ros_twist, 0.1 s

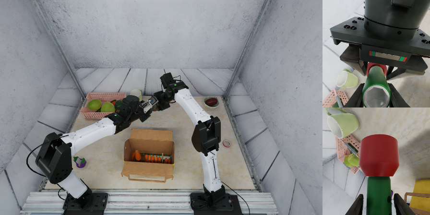R 446 -15 224, 24 58 -78, -71 -44 -55, 45. L 411 5 251, 75 -50 -43, -66 -60 -45, 34. Camera -145 -56 875, 66 0 -75, 0 -100 1

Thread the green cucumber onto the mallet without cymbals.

right_twist: {linear: {x: -0.010, y: -0.020, z: 0.024}, angular: {x: 0.00, y: 0.00, z: 0.00}}
right_gripper: {position: 0.060}
left_twist: {linear: {x: 0.000, y: 0.000, z: 0.000}, angular: {x: 0.00, y: 0.00, z: 0.00}}
left_gripper: {position: 0.029}
